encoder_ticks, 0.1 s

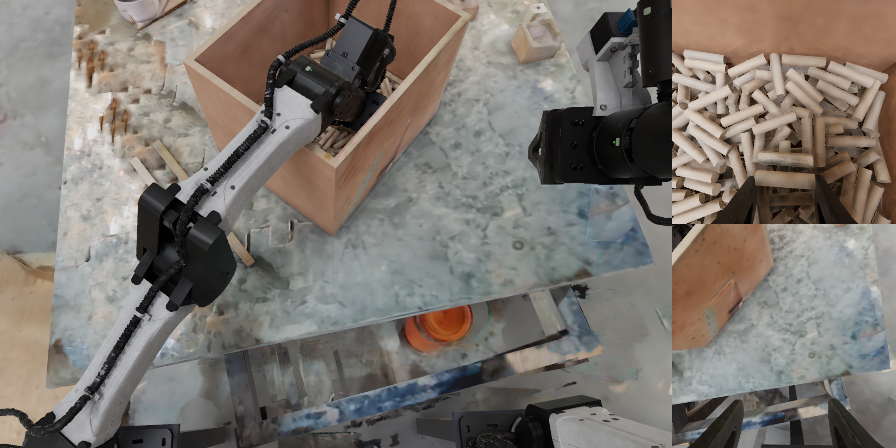R joints 7 80 100 -83 3 7, 292 -271 314, 46 1 -89, 0 -100 -2, 60. L joints -38 159 155 -52 -4 -2, 526 -84 73, 50 -28 -82, -55 -84 -4, 40. Camera 45 -10 741, 37 -4 -93, -4 -100 2
2131,2956,3181,1107,2077,2129,60,1620,3854,3813,1457,1997,2027,40

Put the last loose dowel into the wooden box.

2131,2956,3181,1107,2077,2129,60,1618,3851,3815,1459,2002,2029,29
